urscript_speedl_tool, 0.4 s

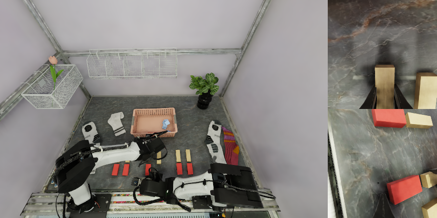R -86 773 146, -48 77 41, 21 -36 91, 0. L -91 774 274, -1 95 30, 100 1 1, 24. Camera 790, 0 77 64, 100 0 0

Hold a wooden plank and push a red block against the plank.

speedl(in_tool([0.002, 0.024, 0.014, 0.00, 0.00, 0.01]), a=5) # right
rq_move(255) # right
speedl(in_tool([0.000, 0.000, 0.005, 0.00, 0.00, 0.00]), a=5) # left
rq_move(255) # left
